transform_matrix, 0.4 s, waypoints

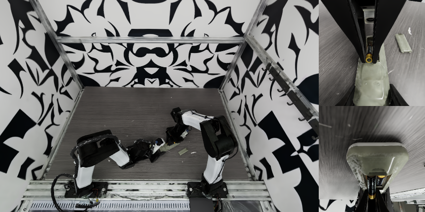R 246 -116 38, -24 41 -88, -87 -49 0, 10. L 217 -74 12, 43 -77 -48, -88 -48 0, 50. Camera -135 -49 871, 62 -1 -78, 0 -100 1
right matrix: 0.432 -0.870 -0.237 0.246 -0.766 -0.492 0.413 -0.116 -0.476 0.003 -0.880 0.038; gripper: 0.010
left matrix: 0.228 -0.876 0.426 0.217 -0.422 -0.483 -0.768 -0.074 0.878 -0.005 -0.479 0.012; gripper: 0.050

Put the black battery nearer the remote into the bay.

right matrix: 0.431 -0.872 -0.233 0.248 -0.769 -0.490 0.411 -0.121 -0.473 0.002 -0.881 0.037; gripper: 0.004
left gripper: 0.038
